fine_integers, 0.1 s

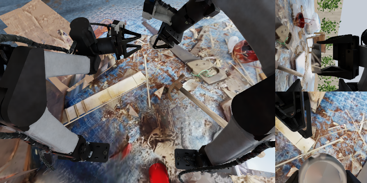R 396 -43 219, 14 54 -83, 97 -26 -1, 60. L 387 30 215, 19 -98 0, 1 0 100, 52. Camera 51 -4 567, 37 6 -93, 7 -100 -4
39638,-4268,21948,-21456,-16401,-6515,6008,38740,3040,21507,15692,1581,1385,5162

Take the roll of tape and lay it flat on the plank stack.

39626,-4189,22130,-21381,-16419,-6575,1972,38549,3025,21101,15744,1551,1285,5208
